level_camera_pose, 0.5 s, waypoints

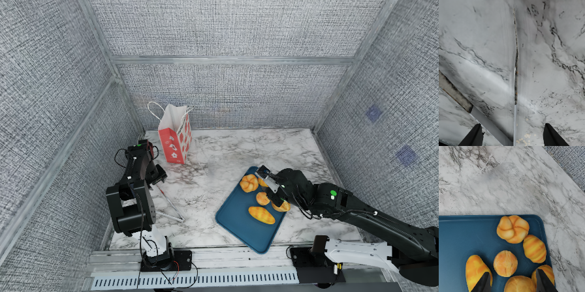R 188 627 332, -35 69 63, 65 -31 70, 39. L -283 772 403, 0 100 -2, 72 1 69, 55. Camera 881, 1 77 64, 100 -1 0
R547657333465569563565469570039 L429693351500600498572501569055

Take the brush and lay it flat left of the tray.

done
